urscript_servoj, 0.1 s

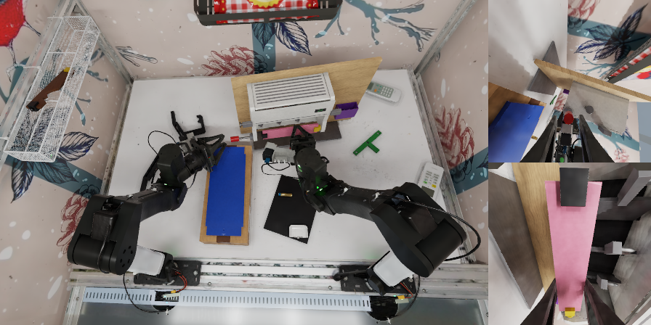R joints 38 101 40 47 30 -83, 408 -87 131, 97 13 -22, 22 2 98, 36. L joints -10 93 28 50 32 -99, 380 143 129, 71 -67 -21, 34 6 94, 31. Camera 0 5 853, 39 8 -92, 3 -100 -8
servoj([0.6708, 1.7666, 0.6994, 0.8142, 0.5258, -1.4429]) # right
rq_move(157) # right
servoj([-0.1823, 1.6184, 0.4960, 0.8781, 0.5617, -1.7293]) # left
rq_move(171) # left

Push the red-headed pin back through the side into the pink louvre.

servoj([0.6707, 1.7662, 0.6981, 0.8149, 0.5251, -1.4460]) # right
rq_move(163) # right
servoj([-0.1924, 1.6150, 0.5074, 0.8586, 0.5510, -1.7281]) # left
rq_move(156) # left
